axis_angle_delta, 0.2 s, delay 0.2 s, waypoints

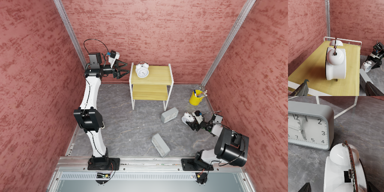R 296 -312 70, 65 58 -49, 68 -74 2, 67. L 466 167 424, 26 -96 -8, -96 -26 2, 75. Camera -138 66 881, 64 -2 -77, 0 -100 2

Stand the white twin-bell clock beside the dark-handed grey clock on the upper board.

right position: 0.3 0.3 1.1; rotation: 0.68 -0.73 0.10 18.2; gripper: 6.8
left position: 0.0 0.0 -0.1; rotation: 0.45 -0.13 0.88 0.3; gripper: 7.6
